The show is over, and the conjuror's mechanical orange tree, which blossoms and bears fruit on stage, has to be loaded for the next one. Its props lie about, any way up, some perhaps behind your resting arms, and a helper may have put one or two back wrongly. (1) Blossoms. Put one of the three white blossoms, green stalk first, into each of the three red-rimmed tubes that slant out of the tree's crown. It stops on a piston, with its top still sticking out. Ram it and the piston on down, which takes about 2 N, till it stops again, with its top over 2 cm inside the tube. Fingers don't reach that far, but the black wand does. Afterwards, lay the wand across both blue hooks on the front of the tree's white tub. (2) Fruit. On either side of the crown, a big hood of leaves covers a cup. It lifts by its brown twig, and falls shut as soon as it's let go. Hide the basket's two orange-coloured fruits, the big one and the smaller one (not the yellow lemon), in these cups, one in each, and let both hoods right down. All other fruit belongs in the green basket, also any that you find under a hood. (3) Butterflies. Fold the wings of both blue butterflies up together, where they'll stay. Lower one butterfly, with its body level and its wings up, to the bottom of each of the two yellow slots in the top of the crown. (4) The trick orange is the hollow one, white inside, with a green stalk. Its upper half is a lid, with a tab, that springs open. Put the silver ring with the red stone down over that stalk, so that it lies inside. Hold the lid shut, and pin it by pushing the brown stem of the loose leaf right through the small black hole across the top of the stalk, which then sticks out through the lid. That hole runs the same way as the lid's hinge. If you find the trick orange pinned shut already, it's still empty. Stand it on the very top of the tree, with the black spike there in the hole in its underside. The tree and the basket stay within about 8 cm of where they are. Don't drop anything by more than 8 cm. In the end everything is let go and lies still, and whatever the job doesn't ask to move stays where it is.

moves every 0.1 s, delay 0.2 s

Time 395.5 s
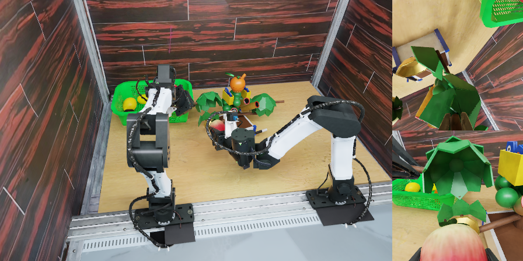C543 R520669432458513590590513540056 L497656451551565557466455582013

R512494488
R511495489
R510496492
R509497494
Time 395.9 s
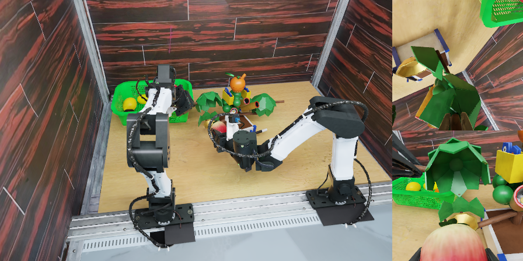C543 R521669430458512590591514540056 L497656451551565557466455582013

R508497495
R508497495
R507497495
R507497495
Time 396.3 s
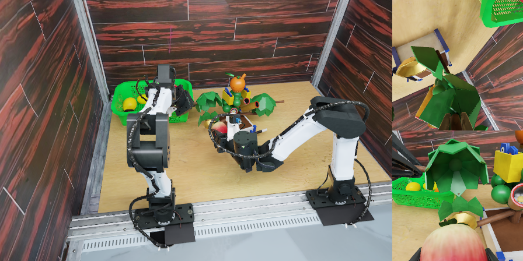C543 R522669429459512590591514540056 L497656451551565557466455582013

R507496495
R507497495
R507497495
R507497495
R507496495
R507497495
R506496496
R505498497
R505499497
R505499497
